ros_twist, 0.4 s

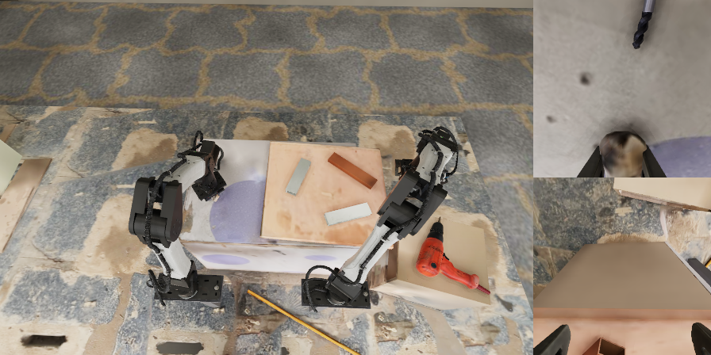R 347 -467 64, 2 3 -100, -100 3 -2, 94. L 313 189 16, 3 0 -100, 61 -79 2, 27. Camera -116 -33 943, 48 3 -88, 4 -100 -1

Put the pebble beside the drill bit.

right_twist: {linear: {x: 0.000, y: 0.000, z: 0.000}, angular: {x: -0.01, y: 0.01, z: 0.00}}
right_gripper: {position: 0.094}
left_twist: {linear: {x: 0.000, y: 0.000, z: 0.020}, angular: {x: 0.00, y: 0.00, z: 0.00}}
left_gripper: {position: 0.021}
